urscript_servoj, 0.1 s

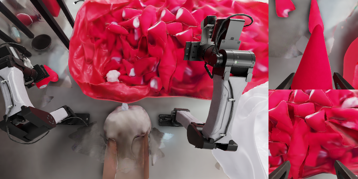R joints -4 65 100 -81 -2 -3, 249 -318 373, 69 -1 -73, 0 -100 0, 80. L joints 33 67 65 -72 0 -5, 192 437 185, 23 16 -96, 61 -79 2, 68. Camera -102 -75 854, 33 2 -94, 2 -100 -1
servoj([-0.0648, 1.1394, 1.7406, -1.4051, -0.0279, -0.0511]) # right
rq_move(33) # right
servoj([0.5674, 1.1640, 1.1430, -1.2610, 0.0022, -0.0907]) # left
rq_move(66) # left

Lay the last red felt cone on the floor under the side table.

rq_move(30) # right
servoj([0.7874, 1.2371, 0.9785, -1.0038, -0.0515, 0.0035]) # left
rq_move(76) # left
